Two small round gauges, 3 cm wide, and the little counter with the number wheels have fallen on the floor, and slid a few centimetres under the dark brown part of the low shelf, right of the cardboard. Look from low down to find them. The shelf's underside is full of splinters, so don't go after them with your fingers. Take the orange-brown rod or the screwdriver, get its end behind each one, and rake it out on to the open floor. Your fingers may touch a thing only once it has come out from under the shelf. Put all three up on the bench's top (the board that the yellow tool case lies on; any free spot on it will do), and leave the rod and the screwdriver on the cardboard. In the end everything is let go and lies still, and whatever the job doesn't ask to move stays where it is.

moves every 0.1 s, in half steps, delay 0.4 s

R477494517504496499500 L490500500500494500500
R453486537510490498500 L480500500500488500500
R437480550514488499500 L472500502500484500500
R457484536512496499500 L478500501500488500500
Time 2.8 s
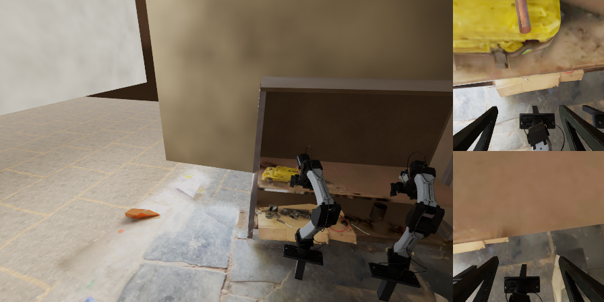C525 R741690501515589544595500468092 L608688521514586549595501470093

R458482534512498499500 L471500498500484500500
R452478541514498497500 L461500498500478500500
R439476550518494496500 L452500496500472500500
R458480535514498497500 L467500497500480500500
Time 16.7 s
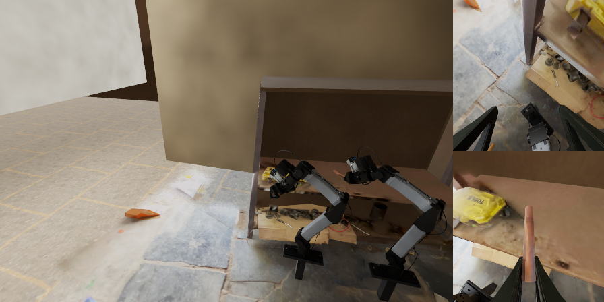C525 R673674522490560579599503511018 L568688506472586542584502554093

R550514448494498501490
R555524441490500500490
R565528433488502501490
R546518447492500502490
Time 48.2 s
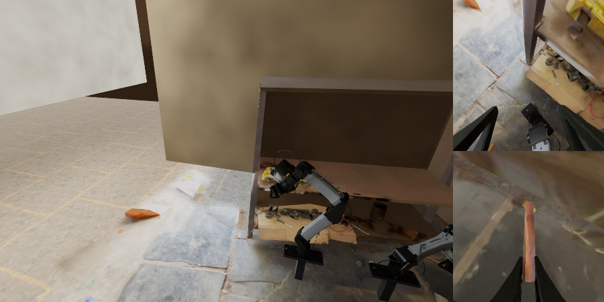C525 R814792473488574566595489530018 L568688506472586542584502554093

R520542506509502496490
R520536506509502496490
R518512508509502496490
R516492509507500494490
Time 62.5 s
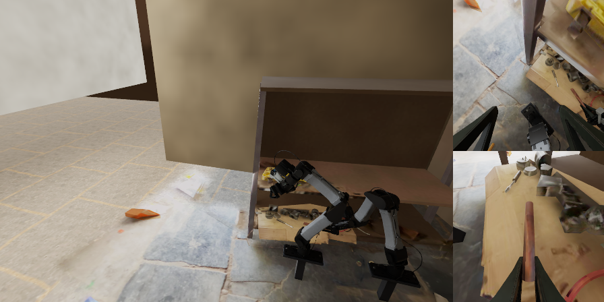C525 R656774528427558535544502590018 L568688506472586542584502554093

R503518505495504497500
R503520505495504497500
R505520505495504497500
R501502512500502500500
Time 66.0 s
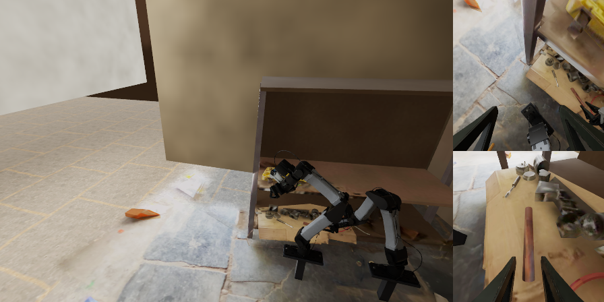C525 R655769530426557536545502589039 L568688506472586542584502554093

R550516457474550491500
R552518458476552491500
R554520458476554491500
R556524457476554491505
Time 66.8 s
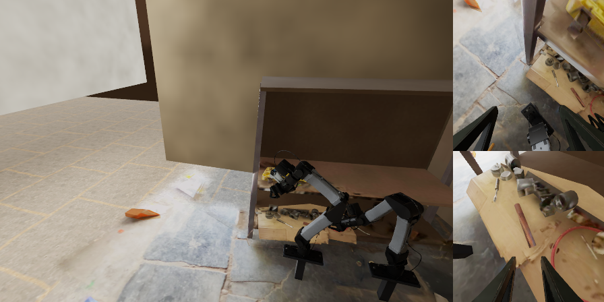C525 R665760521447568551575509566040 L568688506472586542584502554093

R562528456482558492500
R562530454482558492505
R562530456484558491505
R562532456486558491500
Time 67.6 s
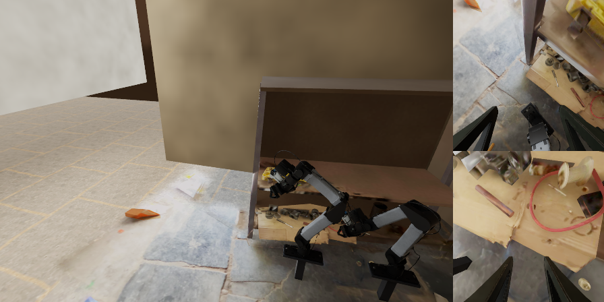C525 R678764507479582554597512519048 L568688506472586542584502554093

R567552459492560490505
R567556457492560490500
R567554457491560488500
R565552460496560489500
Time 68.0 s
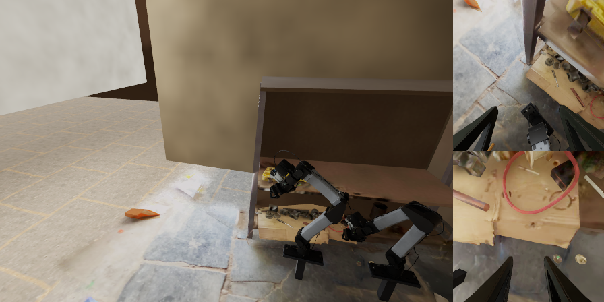C525 R684768502496585553599510493049 L568688506472586542584502554093

R563550462497560488500
R562548464499560488500
R559544469504560489500
R554540476506560489506
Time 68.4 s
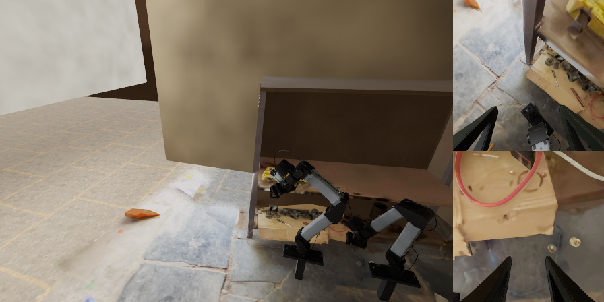C525 R690775497512587547594506466053 L568688506472586542584502554093

R550536483510558490506
R544534495512556489500
R541532499514552491500
R531522502512538491500
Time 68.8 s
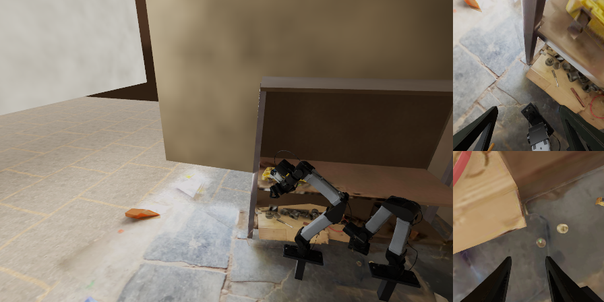C525 R697783492528588538581500441054 L568688506472586542584502554093

R525520501511526494500
R521520502509516494500
R520522500505510493500
R522520497502508491500
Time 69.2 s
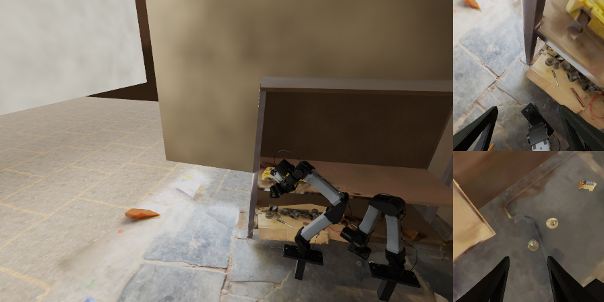C525 R702789490540586531563498423058 L568688506472586542584502554093

R522518497502506491500
R522518497502506491500
R523518495502506489500
R522516495500506490500
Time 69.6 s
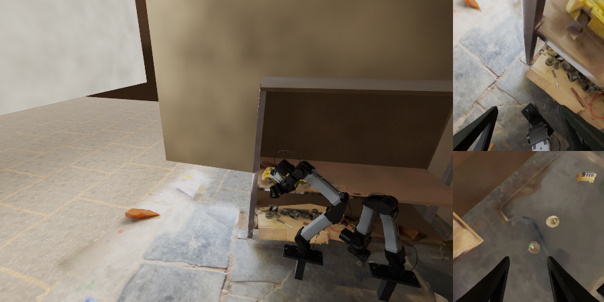C525 R702793490542585531558501418058 L568688506472586542584502554093

R522508497502504491500
R520504498502504491500
R522502495500504492500
R523502493500504492500
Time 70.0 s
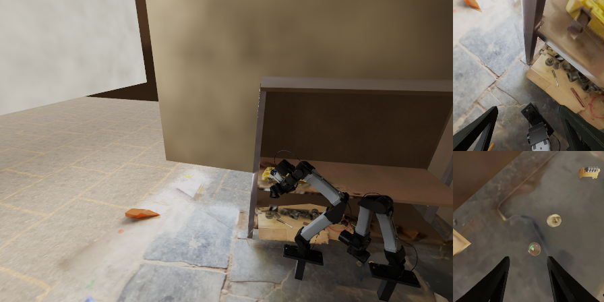C525 R702796490543585530556501417058 L568688506472586542584502554093

R523502493500502492500
R523502493500502490500
R523502491500502490500
R525502491500502490500
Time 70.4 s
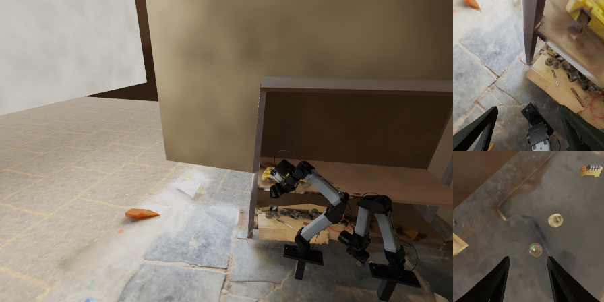C525 R702796491542585531556502417058 L568688506472586542584502554093

R525502491498502490500
R525502491498502490500
R523502491498502490500
R523502491498502490500
R523502491500502490500
R539516471493504487500
R555532449486504483500
R567542430481504479500
R559528440486504481500
R545524464492504483500
R527526492502504489500
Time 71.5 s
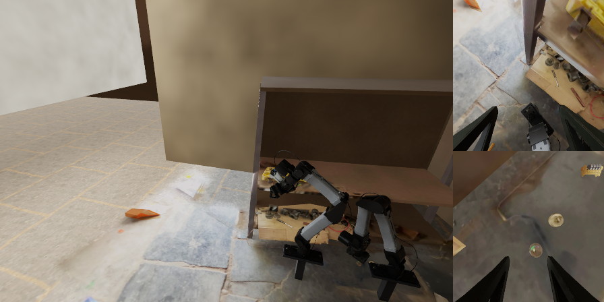C525 R702797490543585531556502417058 L568688506472586542584502554093

R525532495502504489500
R523534495500504490500
R518522500503502493500
R513512503505502495500
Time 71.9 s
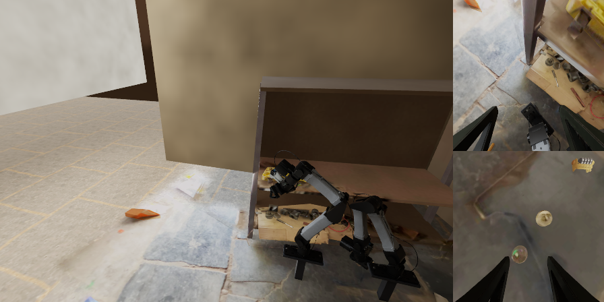C525 R707803485547585526555495417058 L568688506472586542584502554093

R515504501503502495500
R519502494500502492460
R520502490498502492460
R522502489498502492463
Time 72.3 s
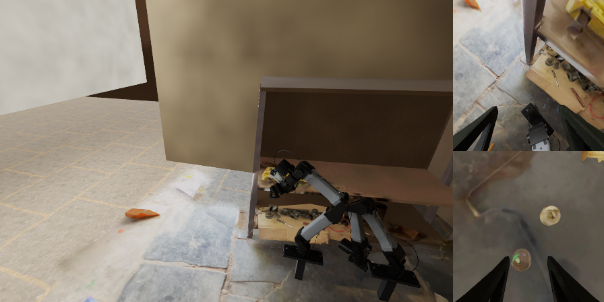C525 R706808486546584527555497417058 L568688506472586542584502554093

R522502487498502492474
R522502487498502492474
R524502487498502492474
R519500492499502494490
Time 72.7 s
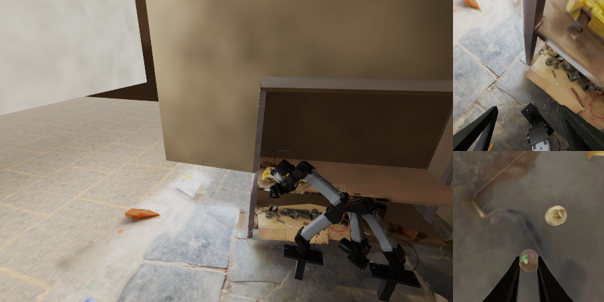C525 R705808488546584529555499417026 L568688506472586542584502554093

R515496495
R512494497501500496490
R507492505
R505490505503500497490
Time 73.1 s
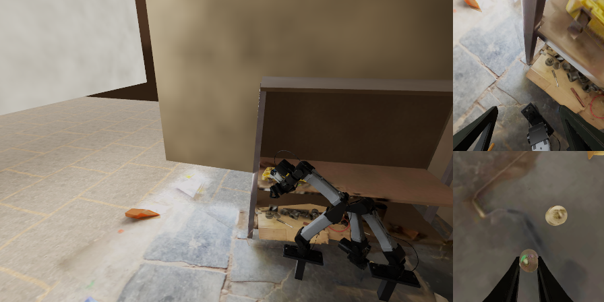C525 R705809488546584529555499417026 L568688506472586542584502554093

R503490505
R507490503
R510492500
R512494497
R513494495
R513494495
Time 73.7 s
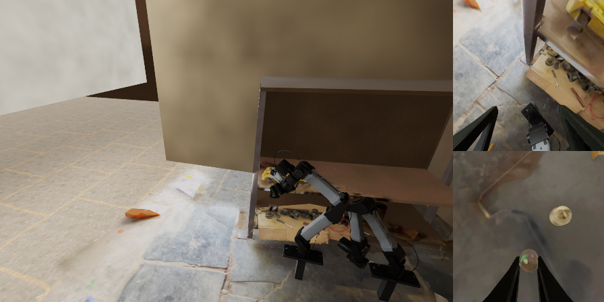C525 R704808490545584530555501417026 L568688506472586542584502554093

R513494495
R513494495
R513494495
R511494496
R513494495
R511494496
R511494496
R511494496
R511466496
R511436496
R505404505502498498490
R503390505
R502380510500496498490
R499376515498494500490
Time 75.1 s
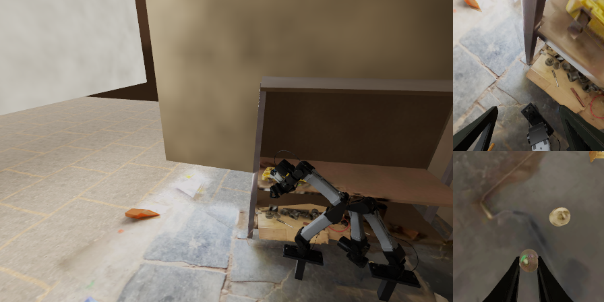C525 R704805490545584530555500417026 L568688506472586542584502554093

R494372522500492502490
R490370529503492503490
R493370524505490503490
R496370521505490505490
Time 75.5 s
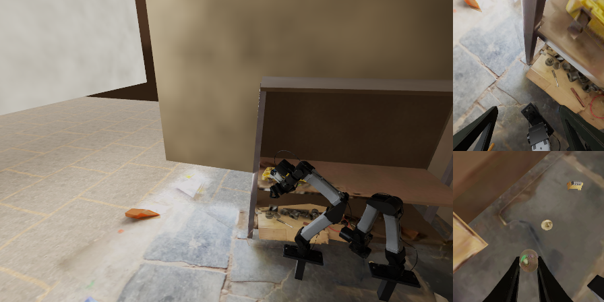C525 R704785490546584528556497417026 L568688506472586542584502554093

R502370518505488505490
R503370516505488503490
R505370515504486501490
R506368517504486501490
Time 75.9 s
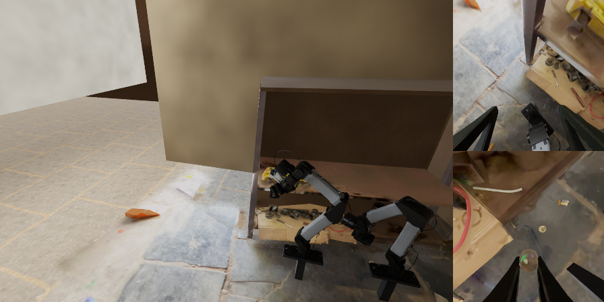C525 R703762492544585530559497419026 L568688506472586542584502554093

R509368523504484501490
R510368529504484501490
R513370534502482500490
R515372540502480498490
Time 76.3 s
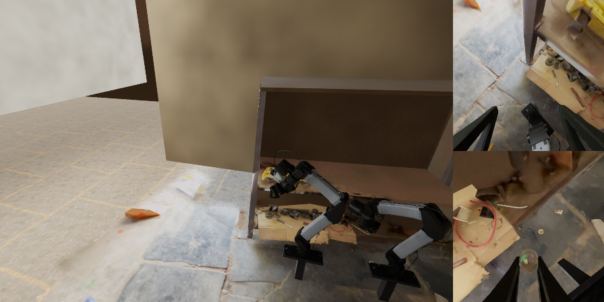C525 R704739493541585534563500423026 L568688506472586542584502554093

R514376548499478496490
R516384554496478493490
R518402576496478493490
R522418593496478493490
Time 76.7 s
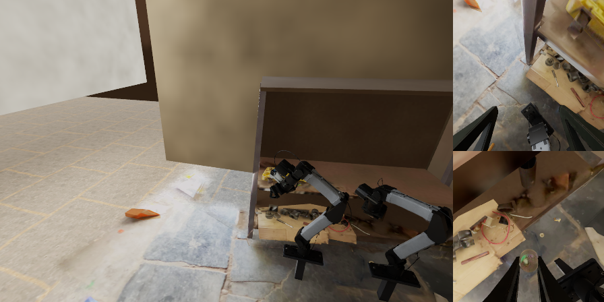C525 R706716496537584539568505427026 L568688506472586542584502554093

R522452595492480491490
R520478592490482492490
R519492588490484492490
R514498565493486495490
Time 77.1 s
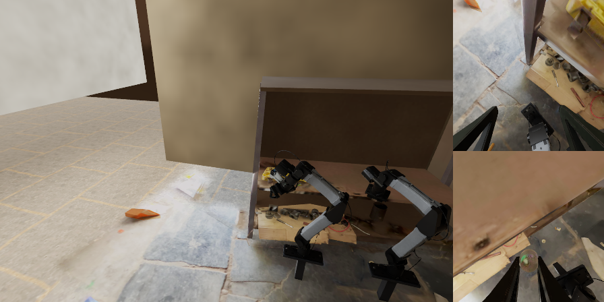C525 R709695506534583544573507432026 L568688506472586542584502554093

R516508564495488495490
R518512566497490495490
R517514560497494495490
R515530534497494497490
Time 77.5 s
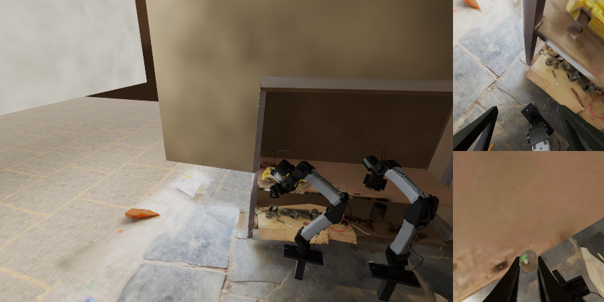C525 R712689520534583544577502436026 L568688506472586542584502554093

R513532514
R513540495
R514534489495500497490
R514526491
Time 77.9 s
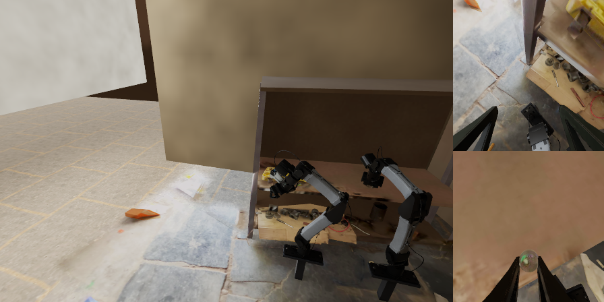C525 R714690528534583545579501439026 L568688506472586542584502554093

R513520495
R514514497499500496524
R512510499499500496524
R512508499499500496519
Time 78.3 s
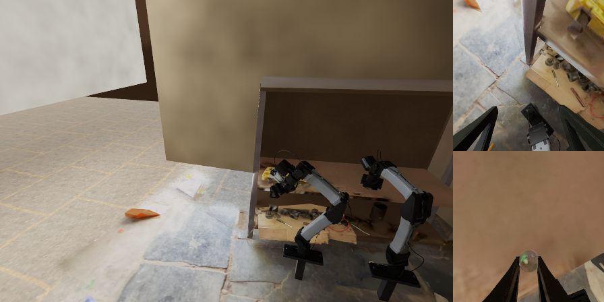C525 R715695529534583545580500440026 L568688506472586542584502554093

R512510499
R512510499
R512510499
R507510505
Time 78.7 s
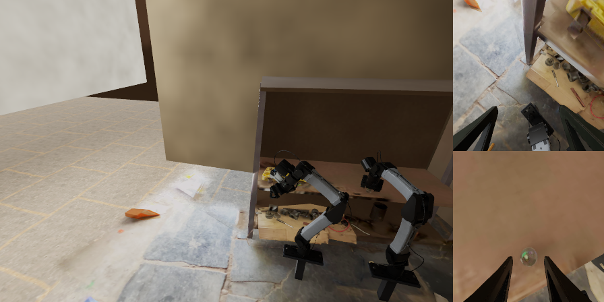C525 R715696528534582546580500440049 L568688506472586542584502554093

R504512509498500498500
R501512512496500501500
R496514517
R494514520
R496512517
R497508515
R499504513
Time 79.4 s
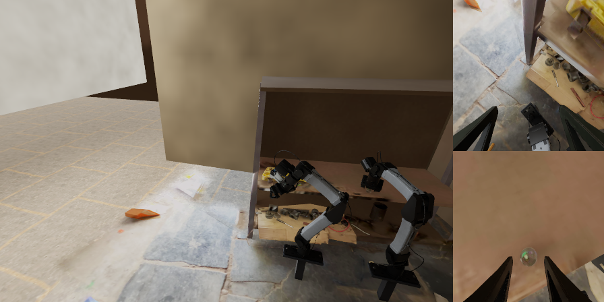C525 R715696528534582546580500440049 L568688506472586542584502554093

R499506513
R498508511
R498508511
R498508511
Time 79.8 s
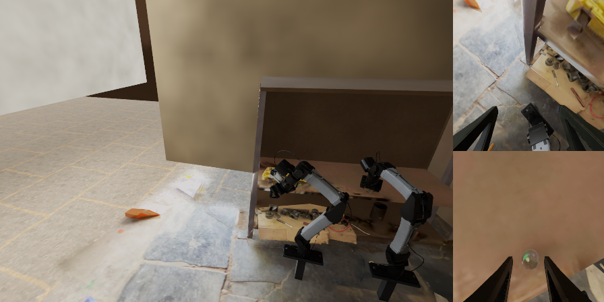C525 R715697529534583545580500440049 L568688506472586542584502554093

R498508511
R500508510
R500508510
R500508508
R500506508
R500506508
R500506508
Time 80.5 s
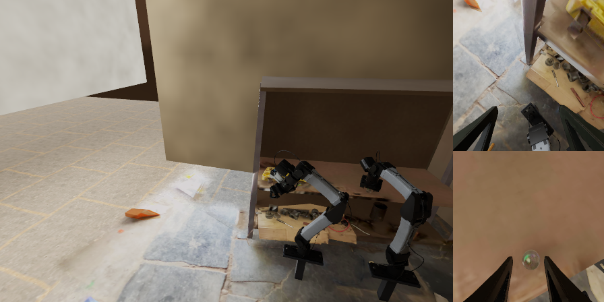C525 R715697529534583545580500440049 L568688506472586542584502554093

R500506508
R500504508
R499504506
hold
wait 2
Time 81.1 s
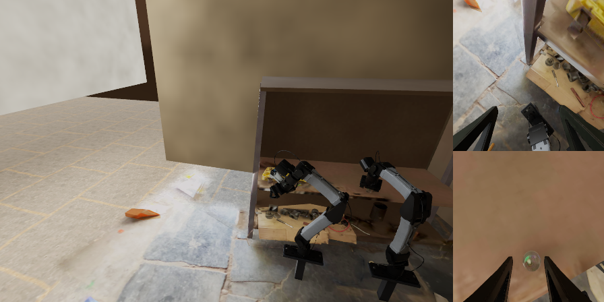C525 R715697530534583544580499440049 L568688506472586542584502554093

R500472502
R500444500
R502446471501492504500
R506468443503484505500
R505486436499482504500
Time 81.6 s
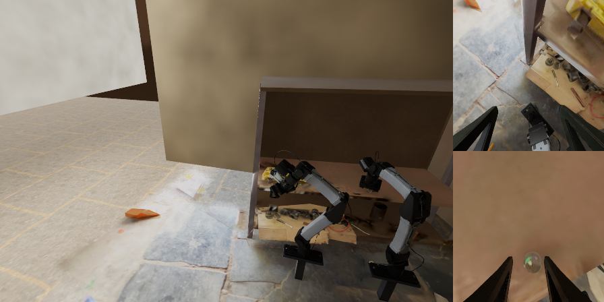C525 R715697530534583544580499440049 L568688506472586542584502554093

R510500422500478502500
R509518418498474500500
R509532410496470501500
R507522437496476501500
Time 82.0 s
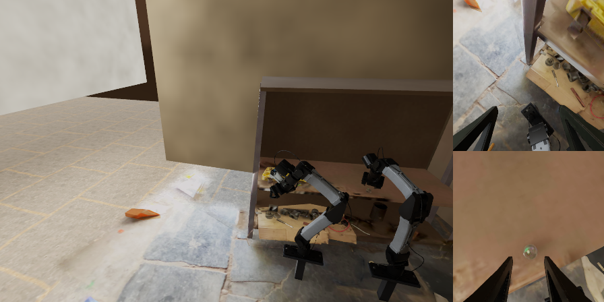C525 R714690526530583546582502443049 L568688506472586542584502554093

R504534444496474501500
R503556446496472501500
R504572432494470499500
R499548449496476499500
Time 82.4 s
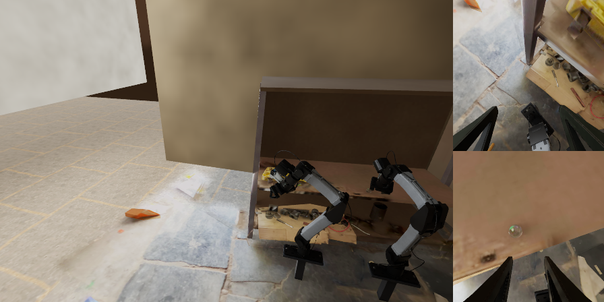C525 R716690513524583550587504451049 L568688506472586542584502554093

R498554462498476498500
R502572469496476499500
R503592458492474500500
R499566467496476499500
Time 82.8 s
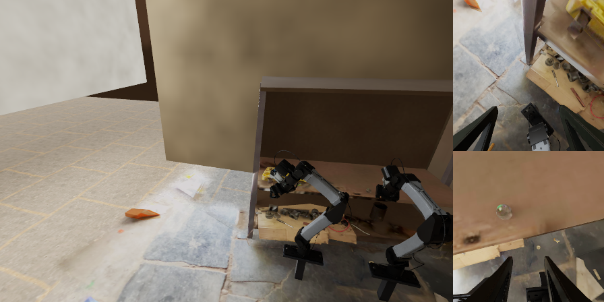C525 R718697504518583553592505460049 L568688506472586542584502554093

R496568472498476498505
R497578476498476498505
R498596470493476497500
R495572477496478499500
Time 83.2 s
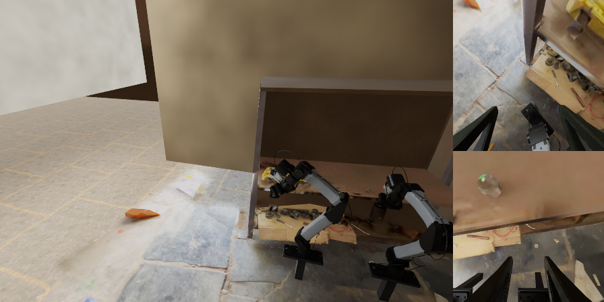C525 R720706499514583553595505468049 L568688506472586542584502554093

R495572478496478499500
R498578482500478498500
R497598476496476499500
R494574481496478499500
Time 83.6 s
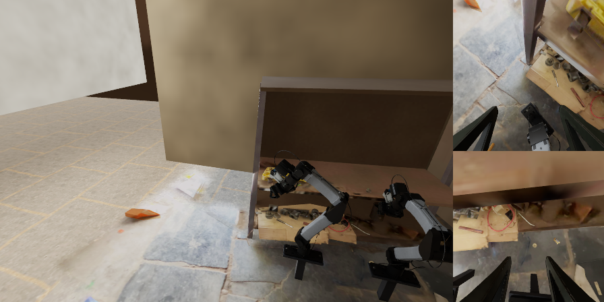C525 R720717495511583554597504476054 L568688506472586542584502554093

R493574485496478501500
R496580491500478500500
R497600484496476501500
R493576485496478501500
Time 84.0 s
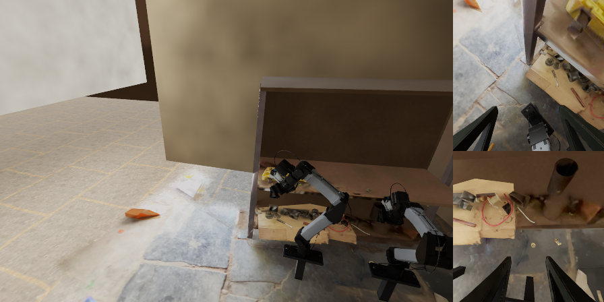C525 R721728493507583555598503482054 L568688506472586542584502554093

R492574491496476501500
R496582501498476500500
R497602497492474502500
R491582488491478504500
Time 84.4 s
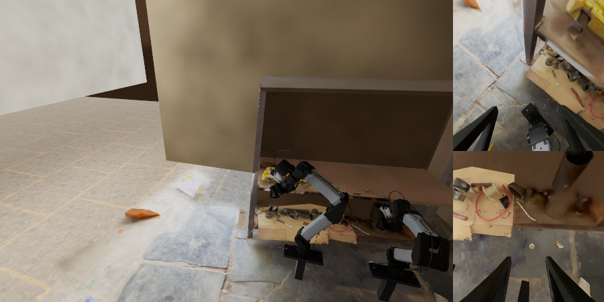C525 R723739492504583556599502490054 L568688506472586542584502554093

R491578488495478503500
R495584495498476502500
R494598493497474503500
R486580481493478506500
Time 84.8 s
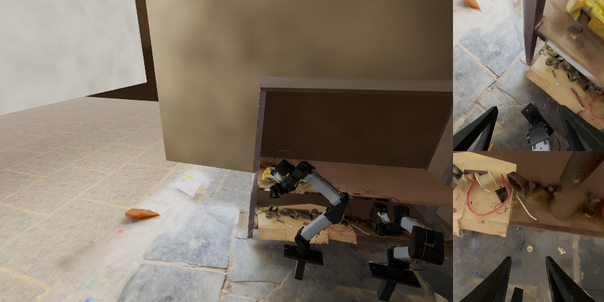C525 R724750494500583555600501498054 L568688506472586542584502554093

R482578475495476503505
R488576484502474500505
R487596476497472503500
R477576470493476506500
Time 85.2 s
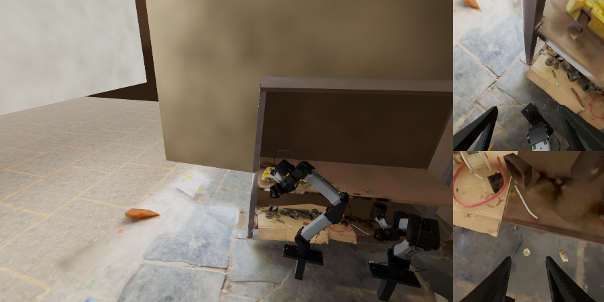C525 R726762495496584554600501506054 L568688506472586542584502554093

R474570467497476505500
R480566472504476501500
R476574464500476502500
R469566462497476505500
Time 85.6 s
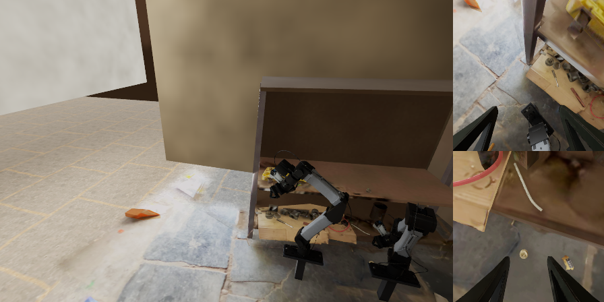C525 R728775495492584553599499515058 L568688506472586542584502554093

R471540469499482504500
R474530475501486504500
R477524480501490504500
R477528478499492506500
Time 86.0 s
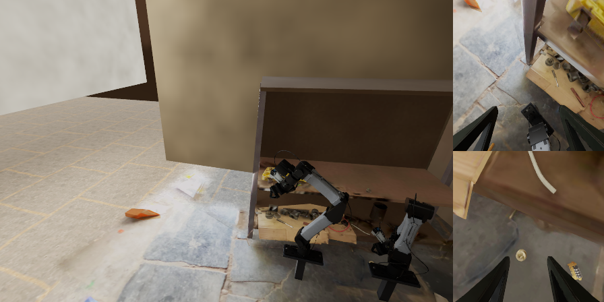C525 R729786494489584553597497523058 L568688506472586542584502554093

R477524480499494506500
R480520482499494506500
R480516484499496506500
R483514487501496506500
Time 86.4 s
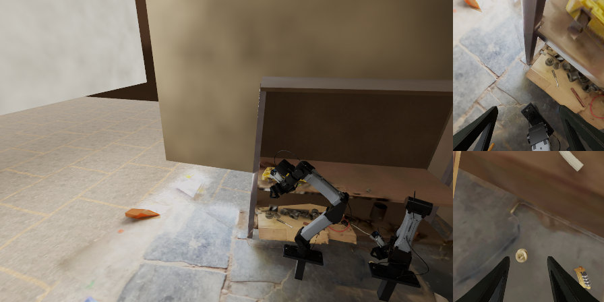C525 R728791492487584553596497528058 L568688506472586542584502554093

R485514489501496504500
R485510489501496506500
R488504492503496503500
R491498494503496503500
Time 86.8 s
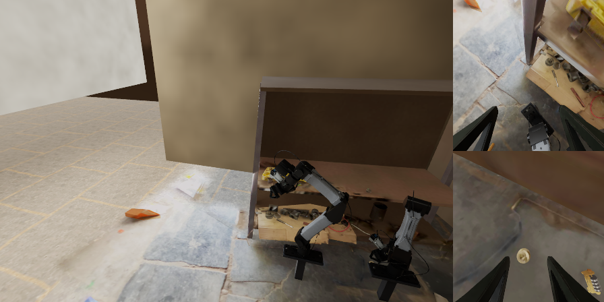C525 R727795491486584552596498529058 L568688506472586542584502554093

R488496492503496503500
R488496492503496503500
R488496492503496503500
R488496492
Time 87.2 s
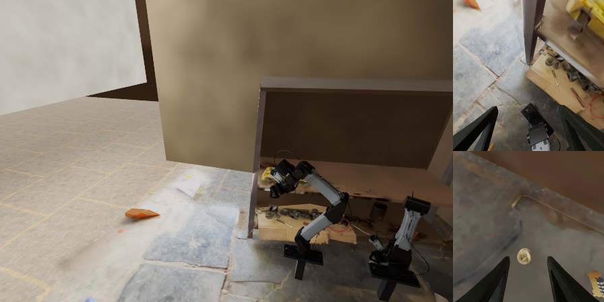C525 R727797491486584552596498530058 L568688506472586542584502554093

R488496492
R486496493
R488496492
R488498490
R488498490
R488498490
R488500490
